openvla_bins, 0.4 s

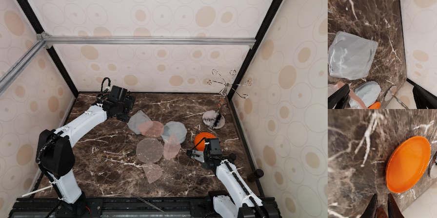R 232 255 872, 10 17 98, 23 -96 15, 13. L -180 -2 909, 24 1 97, 31 -95 -6, 97. Camera 893, 2 -63 -78

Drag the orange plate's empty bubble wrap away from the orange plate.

128 127 128 128 128 128 33 128 128 128 128 128 128 250
